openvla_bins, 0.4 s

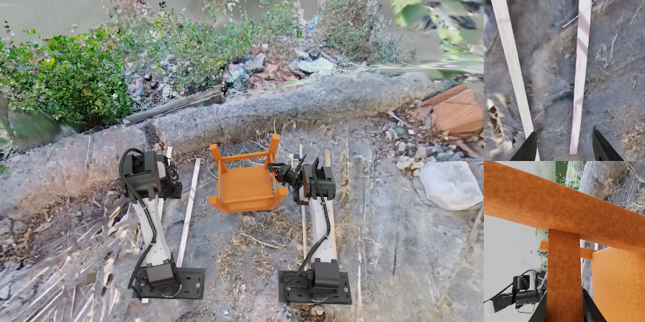R 128 27 1296, -80 -43 41, 15 53 84, 27. L -300 155 1263, 4 46 89, 100 2 -6, 51. Camera 1330, -2 -52 -86

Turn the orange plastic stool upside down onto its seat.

130 142 152 128 127 129 0 140 143 161 119 129 130 139
